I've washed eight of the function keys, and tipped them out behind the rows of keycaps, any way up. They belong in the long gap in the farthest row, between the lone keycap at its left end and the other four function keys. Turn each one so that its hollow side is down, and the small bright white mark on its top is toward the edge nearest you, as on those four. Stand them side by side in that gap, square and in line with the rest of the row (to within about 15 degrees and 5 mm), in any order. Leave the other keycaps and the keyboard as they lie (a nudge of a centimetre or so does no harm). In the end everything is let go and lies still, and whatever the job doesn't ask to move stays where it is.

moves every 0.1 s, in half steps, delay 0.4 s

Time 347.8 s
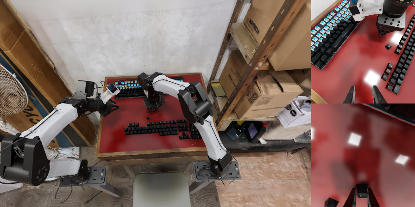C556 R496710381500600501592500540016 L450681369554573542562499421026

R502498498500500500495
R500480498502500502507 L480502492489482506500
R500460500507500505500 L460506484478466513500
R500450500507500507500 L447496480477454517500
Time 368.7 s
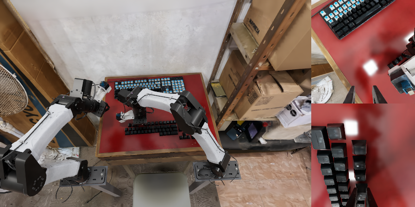C556 R478708359498600501493499600014 L438678365529585545585500447026

R502506498
R502506498
R502506498
R502506498
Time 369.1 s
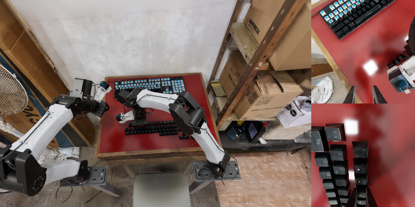C556 R478709359499600501493499600014 L438678365529585545585500447026

R502506498
R502504498
R502504500
hold
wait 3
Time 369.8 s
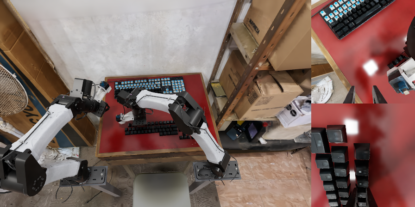C556 R477710358499600501492499600014 L438678365529585545585500447026

R502502500500500498514
R502502500500500498507
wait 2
R500494500
R500494500
R500494500
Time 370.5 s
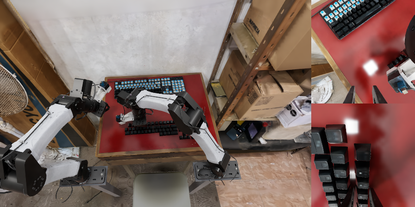C556 R478711358500600500492500600022 L438678365529585545585500447026

R500476502501502504500
R498456502504502507500
R499446504506502511500
R497434507509502512500
R495422517508510527500
R497420525506520538500
R531418532504532548500
